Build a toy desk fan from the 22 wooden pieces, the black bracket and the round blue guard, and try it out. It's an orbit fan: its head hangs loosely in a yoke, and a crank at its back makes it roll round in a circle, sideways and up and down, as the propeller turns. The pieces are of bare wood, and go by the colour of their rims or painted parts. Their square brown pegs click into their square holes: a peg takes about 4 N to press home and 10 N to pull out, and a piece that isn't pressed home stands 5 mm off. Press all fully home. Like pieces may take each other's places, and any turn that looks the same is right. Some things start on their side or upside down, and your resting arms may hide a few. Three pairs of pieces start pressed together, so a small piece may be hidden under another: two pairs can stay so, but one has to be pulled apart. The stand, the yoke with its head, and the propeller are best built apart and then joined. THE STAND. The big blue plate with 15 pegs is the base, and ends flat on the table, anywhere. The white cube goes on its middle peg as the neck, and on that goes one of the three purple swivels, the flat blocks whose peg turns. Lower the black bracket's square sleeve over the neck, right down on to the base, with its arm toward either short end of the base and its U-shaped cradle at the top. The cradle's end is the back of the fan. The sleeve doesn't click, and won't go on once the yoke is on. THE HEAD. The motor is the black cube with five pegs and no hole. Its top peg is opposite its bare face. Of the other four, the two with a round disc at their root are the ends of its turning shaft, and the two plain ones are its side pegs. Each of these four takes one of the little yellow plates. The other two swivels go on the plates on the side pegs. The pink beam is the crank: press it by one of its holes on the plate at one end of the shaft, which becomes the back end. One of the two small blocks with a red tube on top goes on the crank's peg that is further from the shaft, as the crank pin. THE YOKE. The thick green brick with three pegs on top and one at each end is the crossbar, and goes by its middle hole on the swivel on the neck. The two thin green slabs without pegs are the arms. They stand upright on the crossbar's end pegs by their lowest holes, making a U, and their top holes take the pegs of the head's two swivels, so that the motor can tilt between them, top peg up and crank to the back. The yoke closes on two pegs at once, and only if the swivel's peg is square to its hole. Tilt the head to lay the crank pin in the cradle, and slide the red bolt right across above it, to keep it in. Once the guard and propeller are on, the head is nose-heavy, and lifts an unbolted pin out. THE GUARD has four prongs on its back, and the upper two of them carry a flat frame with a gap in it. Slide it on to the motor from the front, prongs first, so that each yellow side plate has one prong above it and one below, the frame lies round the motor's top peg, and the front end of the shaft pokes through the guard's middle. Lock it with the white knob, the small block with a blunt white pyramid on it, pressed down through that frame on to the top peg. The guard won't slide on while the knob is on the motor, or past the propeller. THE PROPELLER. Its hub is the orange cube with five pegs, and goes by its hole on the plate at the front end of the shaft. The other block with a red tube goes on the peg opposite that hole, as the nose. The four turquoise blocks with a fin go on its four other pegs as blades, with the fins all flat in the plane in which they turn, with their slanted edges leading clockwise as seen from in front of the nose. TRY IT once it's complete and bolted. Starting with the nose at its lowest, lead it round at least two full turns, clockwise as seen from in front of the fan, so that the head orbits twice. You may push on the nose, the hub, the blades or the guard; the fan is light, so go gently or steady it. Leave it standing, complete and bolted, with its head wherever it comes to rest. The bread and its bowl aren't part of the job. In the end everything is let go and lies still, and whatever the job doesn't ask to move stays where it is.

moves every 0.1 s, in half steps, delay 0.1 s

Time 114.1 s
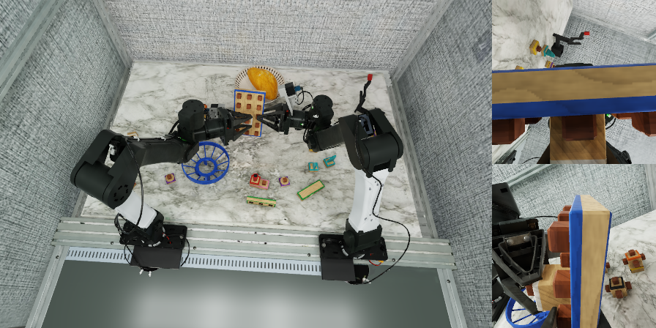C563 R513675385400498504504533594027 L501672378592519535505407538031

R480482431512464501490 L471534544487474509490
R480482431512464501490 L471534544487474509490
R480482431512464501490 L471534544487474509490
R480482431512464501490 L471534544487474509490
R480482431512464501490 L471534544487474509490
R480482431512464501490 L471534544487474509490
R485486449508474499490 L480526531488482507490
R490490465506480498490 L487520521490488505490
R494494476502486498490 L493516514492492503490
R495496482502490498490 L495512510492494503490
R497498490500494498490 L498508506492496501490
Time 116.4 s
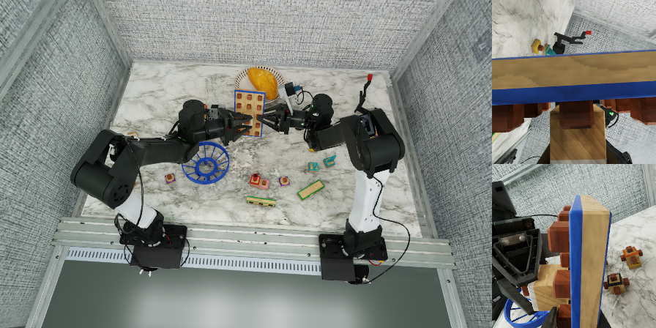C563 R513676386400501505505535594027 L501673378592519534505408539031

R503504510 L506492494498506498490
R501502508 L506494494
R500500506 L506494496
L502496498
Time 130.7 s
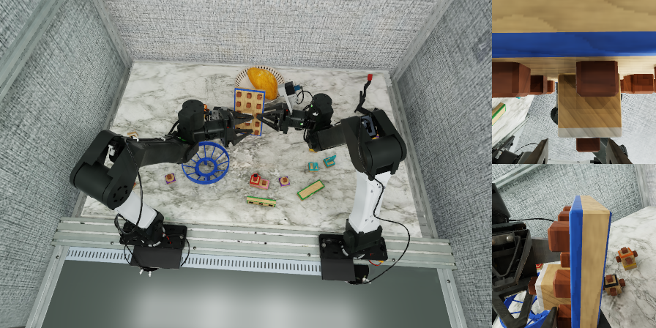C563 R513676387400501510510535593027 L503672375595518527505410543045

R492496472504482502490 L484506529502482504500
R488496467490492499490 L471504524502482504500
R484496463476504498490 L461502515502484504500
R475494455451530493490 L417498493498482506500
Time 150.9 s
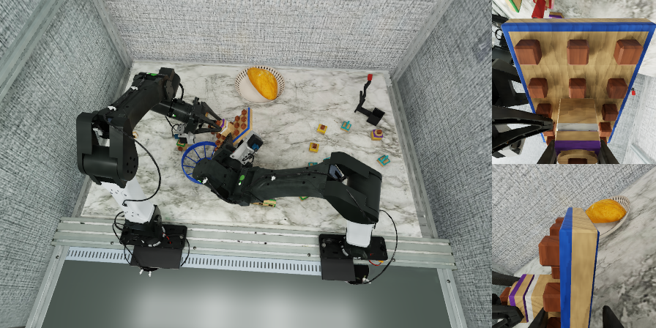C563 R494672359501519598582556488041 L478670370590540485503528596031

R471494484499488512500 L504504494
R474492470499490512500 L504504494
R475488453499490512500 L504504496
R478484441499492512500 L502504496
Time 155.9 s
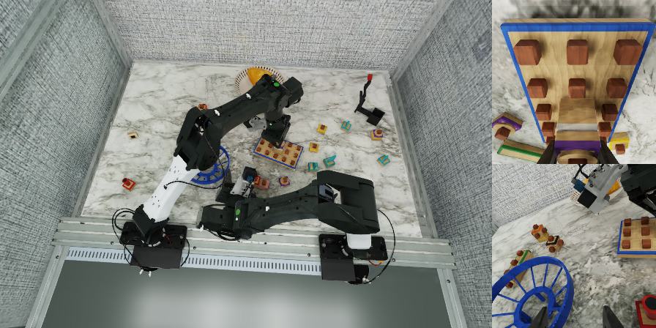C563 R494687338490528595594534500041 L527699375522597489539501592031

L498514498
L500510498500500500516
L500506500500500500516
L500506498500500500514
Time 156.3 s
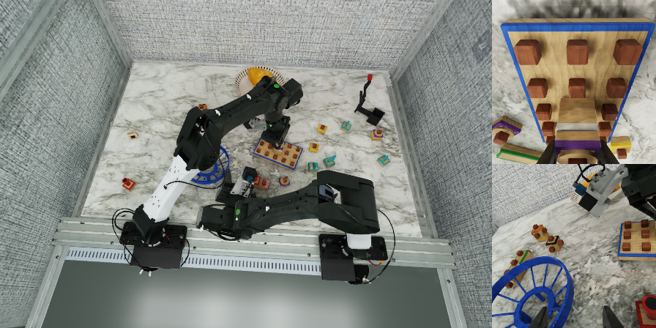C563 R494687338490528595594534500041 L527701375522597489539502592038

L498506498
L496504498
hold
hold
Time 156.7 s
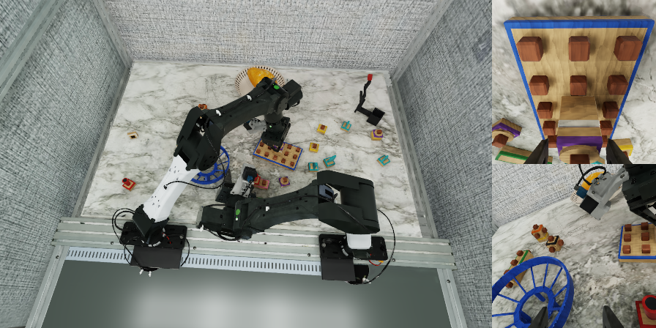C563 R494687338490528595594534500041 L527702375522597489539502592045

L500496500
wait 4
L498496500
L498496500
L500496500
L502494502
L502492502
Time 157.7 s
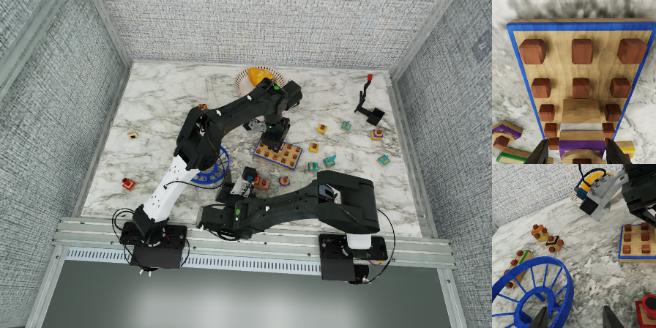C563 R494687338490528595594534500041 L527702375521597488539503592045

L502494502
L502496502
L502496502
hold
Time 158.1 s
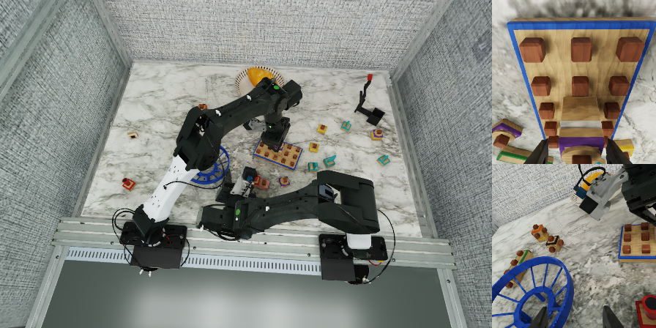C563 R494687338490528595594534500041 L527702375522597489539502592045

hold
L496484504
L491470509502498500500
L462440526504498502500
L432418540504498504500
L382416564508500505500
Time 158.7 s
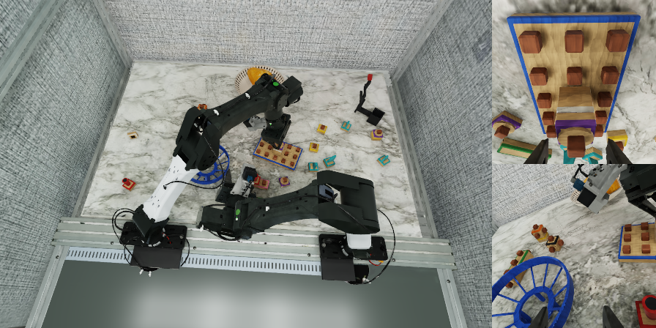C563 R494687338490528595594534500041 L526695378524597491538499592045

L341426578513500509500
L314448568515504515505
L307470556513506517505
L308488538513510519500
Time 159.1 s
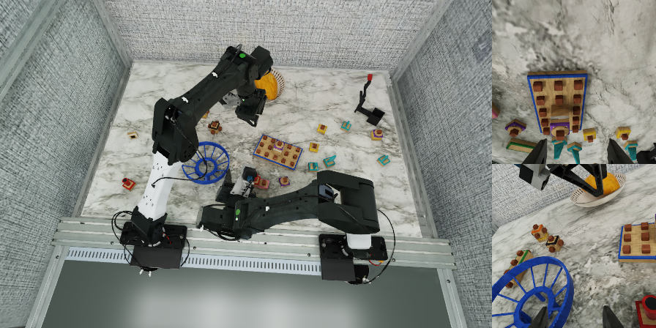C563 R494687338490528595594534500041 L499681390522598500535492593050

L314496530515512519500
L313502516515514521500
L314504506517514521500
L315512488515514521500
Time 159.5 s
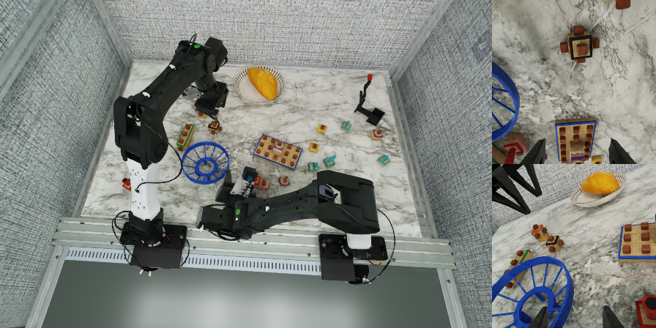C563 R494687338490528595594534500041 L468678392514599506537489592050

L316518474515514523500
L323528455514514525500
L330536443512514527500
L341546424508514528500
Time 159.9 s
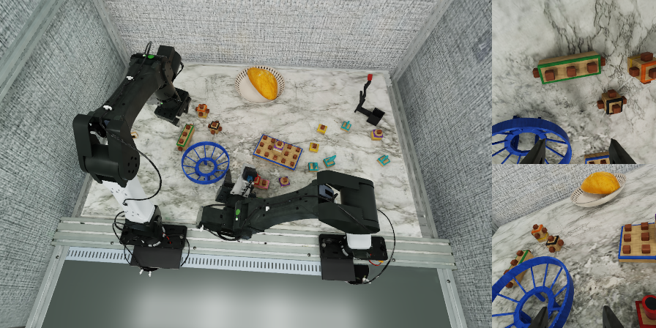C563 R494687338490528595594534500041 L442679384506599511538487591050

L348552415506514530500
L363564400502514530500
L373570390500514530500
L390580381496514530500
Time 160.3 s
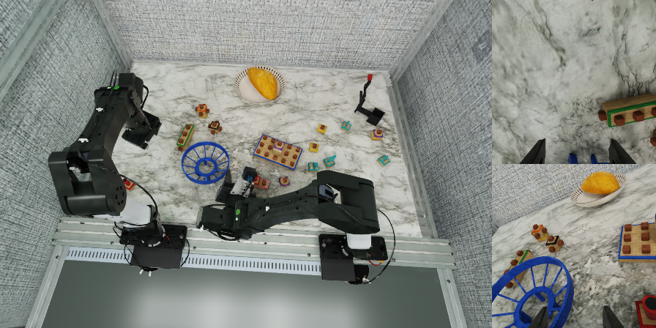C563 R494687338490528595594534500041 L419686366495599513541490591050

L402586374494514530500
L427578394492514527500
L445566417491514523500
L464540462495514516500
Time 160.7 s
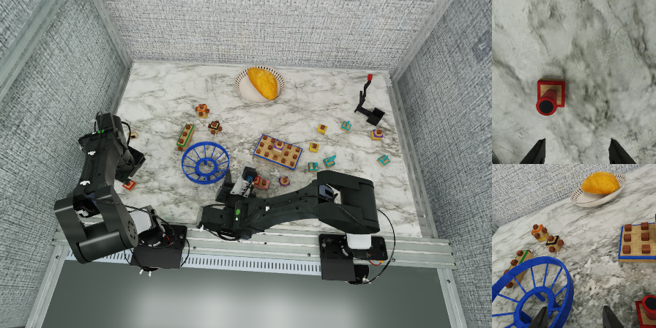C563 R494687338490528595594534500041 L406699343483598510544498590050

L475524488497510512500
L484512503497506508500
L488512501496504506500
L492514499494502504500
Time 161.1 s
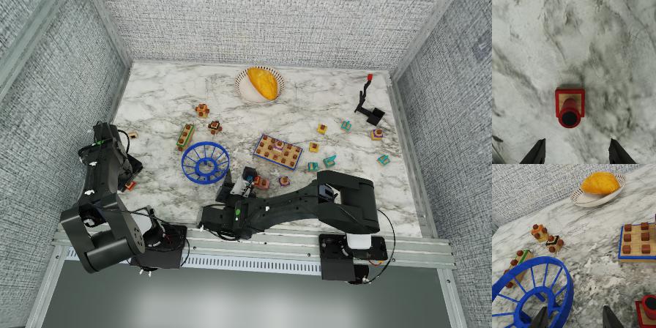C563 R494687338490528595594533500041 L404700342480597511547499588050

L494514496
L496512496
L498510496
L498504498
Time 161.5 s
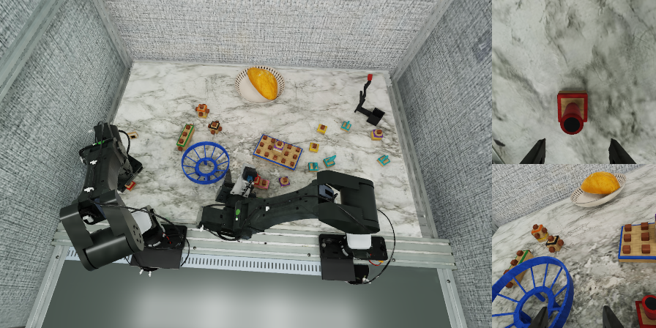C563 R494687338490528595594533500041 L403702342478597510548502588050

hold
hold
hold
L498510500
L494520500502498500500
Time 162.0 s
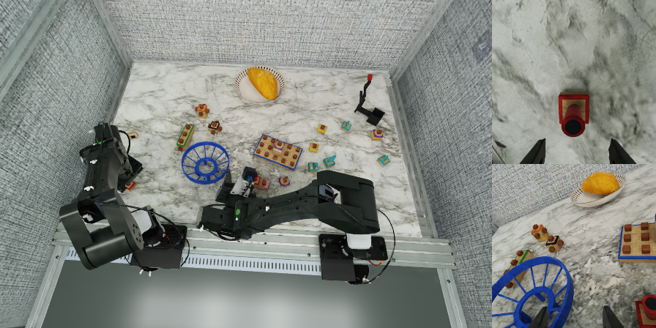C563 R494687338490528596594533500041 L403702342478597509548503588050

L488538503
L480548507
L479546513504496500500
L479536519508498501500
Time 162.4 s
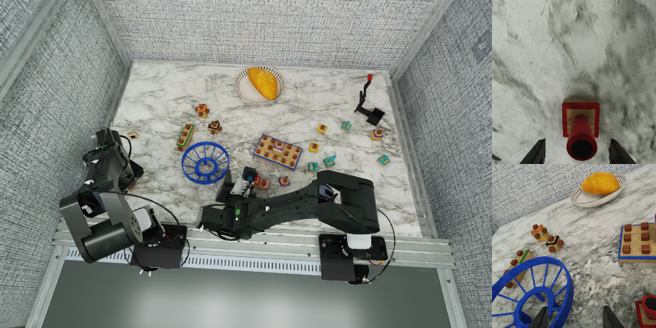C563 R494687338490528596594533500041 L401710340479598506547505588050

L483520521510498501500
L487512519510498501500
L493504516508500499500
L497502510
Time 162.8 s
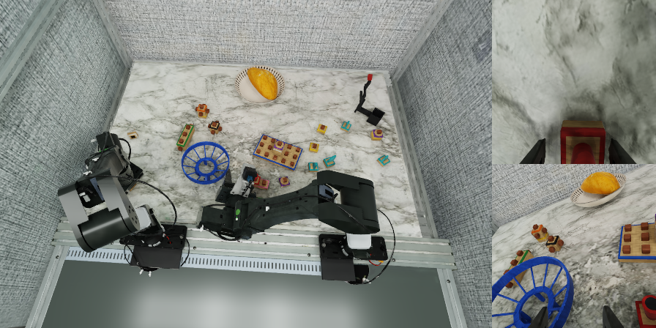C563 R494687338490528596594533500041 L399713342477597508546503589050

L498500506
L500502504
L502502504502498496460
L504502502502498496460
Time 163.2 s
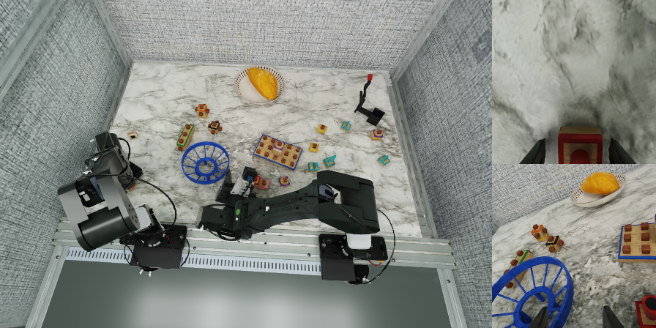C563 R494687338490528596594533500041 L399713343477597509546503589030

L504500502502498498470
L502500502502498498471
L502500502502500498471
hold
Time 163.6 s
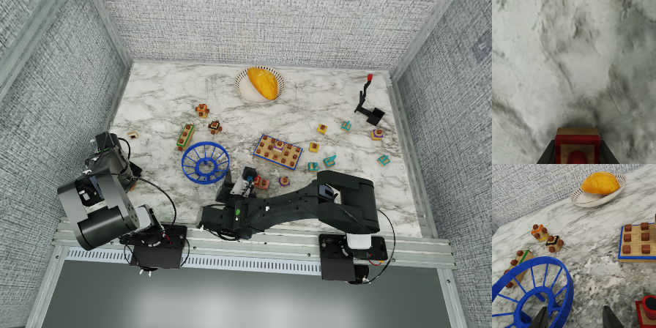C563 R494687338490528596594533500041 L399713343477597509546503589031

hold
L502484500
L500470502
L526434534500514500490
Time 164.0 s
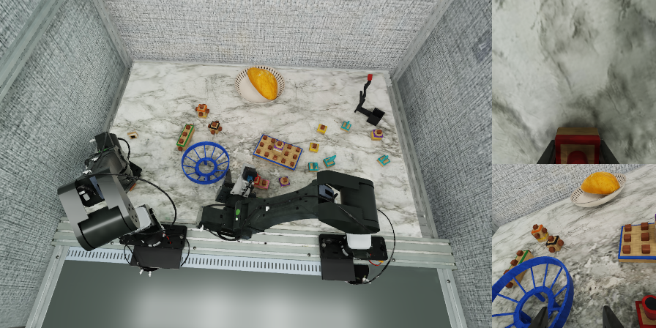C563 R494687338490528596594533500041 L399713343478597510546501589031

L546400569500530502490
L579396609500550502490
L596412620496560502490
L608442617488564501490
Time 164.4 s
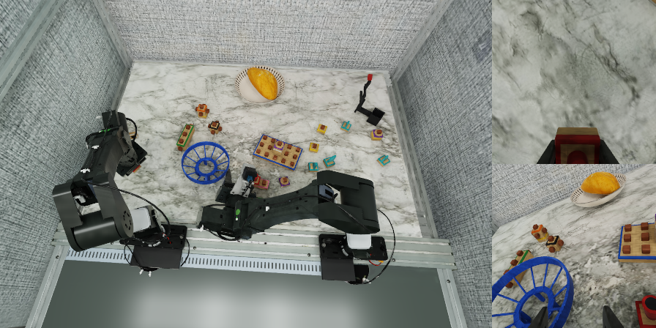C563 R494687338490528596594533500041 L408699357481596519563498577031

L610452619488566503490
L608452629494568502490
L611452635496572504490
L611458639496574504490
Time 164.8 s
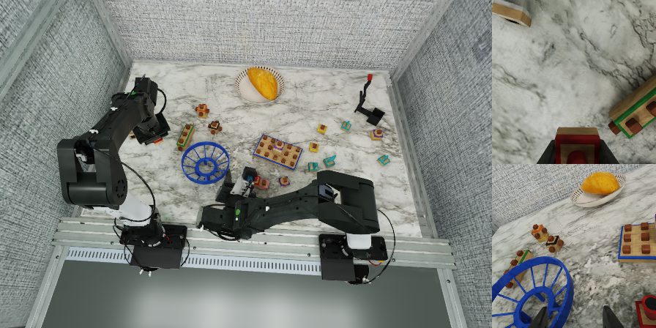C563 R494687338490528596594533500041 L430690383489597522588499547031

L615466639496576504490
L617476637496576504490
L617482633496576504490
L601512608494558504490
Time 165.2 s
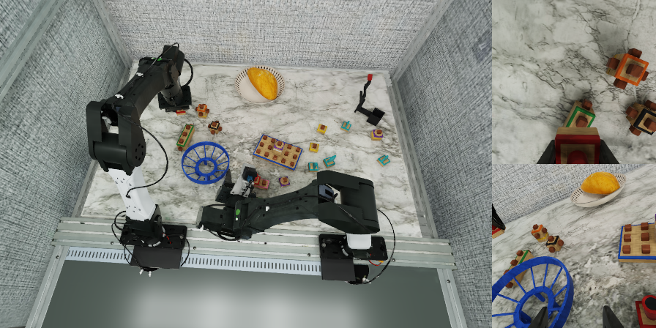C563 R494687338490528596594533500041 L449686409498597525599500511031

L584540585494540504490
L548556535492524506490
L525554508492514505490
L510528497496508504490
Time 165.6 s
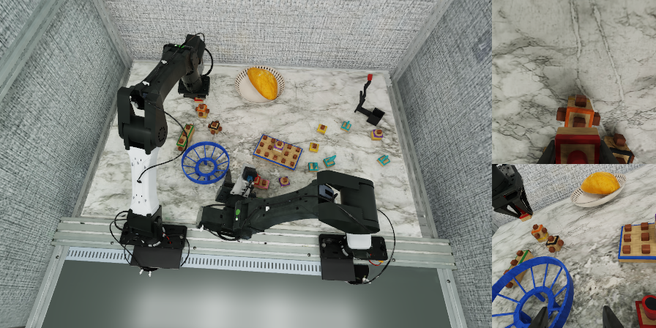C563 R494687338490528596594533500041 L460693419500597523600501495031

L506512502
L506506504
L506506504
L506508502
